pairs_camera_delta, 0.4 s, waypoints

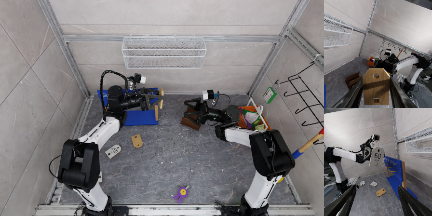R 113 2 782, -97 -22 -6, 9 -60 80, 85. L -13 -55 753, 97 -23 10, 20 44 -87, 51. Camera 891, 1 -64 -77

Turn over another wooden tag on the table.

R: position x=-19 y=+17 z=-9 rotation rx=+0.0 ry=-2.4 rz=-7.2 grip=+1 | L: position x=+13 y=+26 z=-11 rotation rx=+8.2 ry=+5.3 rz=+5.7 grip=-41
